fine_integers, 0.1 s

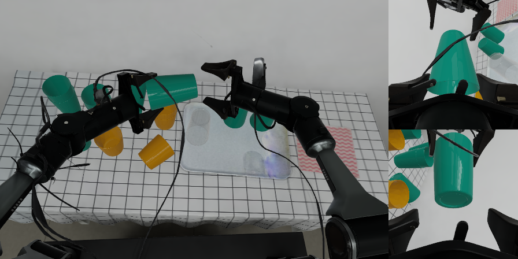R 397 -49 315, 43 87 -23, 22 14 96, 99. L 370 82 303, 70 -65 -29, -53 -20 -83, 80. Camera 5 10 838, 45 -5 -89, 4 -100 8
39741,-4917,31510,6836,22144,18133,9931,37014,8174,30274,-15012,18610,-17547,7972

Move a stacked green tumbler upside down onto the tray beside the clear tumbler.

39702,-3959,31406,6856,22091,18206,9980,37013,8175,30268,-15014,18611,-17546,3854
